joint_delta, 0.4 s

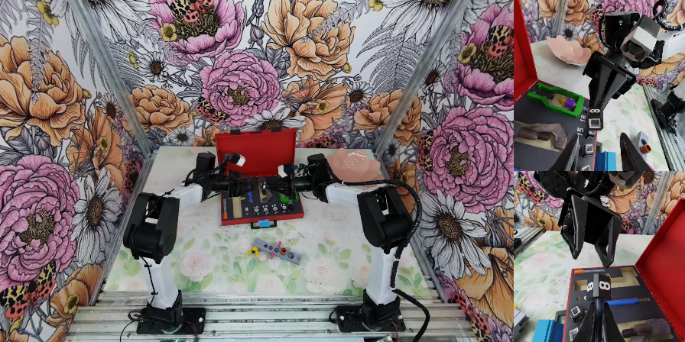R joints 18 116 71 15 -67 -31, 402 -11 160, 4 98 -20, 100 -3 5, 7. L joints -12 110 68 8 70 6, 396 59 183, 8 -98 -20, -89 -16 42, 38. Camera -137 54 881, 65 -1 -76, -1 -100 1

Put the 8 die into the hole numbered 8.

R500497498521488500493 L500500500500500501501
